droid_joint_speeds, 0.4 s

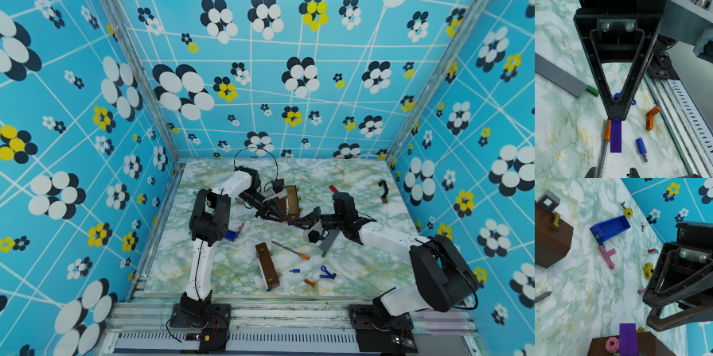R joints 25 86 42 8 -53 -89, 277 -33 149, 14 93 -35, 57 21 79, 10. L joints -21 128 103 -88 68 86, 301 26 150, -47 -82 -34, -84 29 46, 19. Camera -118 69 883, 64 1 -77, 1 -100 -1

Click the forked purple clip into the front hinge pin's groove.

[0.03, -0.16, 0.57, -0.69, 0.13, 0.65, 1.00, 0.14, -0.16, -0.08, -0.02, -0.04, 0.32, 0.78]
